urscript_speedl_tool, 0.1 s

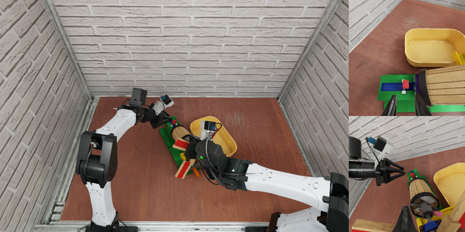R 68 648 423, -33 35 88, 90 40 18, 0. L -26 733 589, 74 59 34, 42 0 -91, 23. Camera 901, 0 77 63, 100 0 0

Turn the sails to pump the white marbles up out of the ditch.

speedl(in_tool([-0.089, -0.065, -0.012, 0.03, -0.05, -0.03]), a=5) # right
rq_move(255) # right
speedl(in_tool([0.000, 0.000, 0.000, 0.00, 0.00, 0.00]), a=5) # left
rq_move(193) # left
